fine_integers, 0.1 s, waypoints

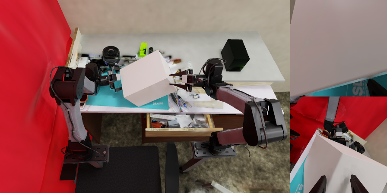R 276 -106 208, 16 98 -11, 82 -7 56, 38. L 384 126 80, 22 -97 -14, -86 -12 -49, 92. Camera -191 45 861, 50 -3 -86, -4 -100 1
27551,-10559,20846,-10806,-17053,-16600,3803,38423,12567,7980,12119,-16452,16201,9200

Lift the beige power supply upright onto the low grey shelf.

27792,-10398,20967,-10804,-17024,-16659,3720,37597,12546,6731,12303,-16079,15553,9138
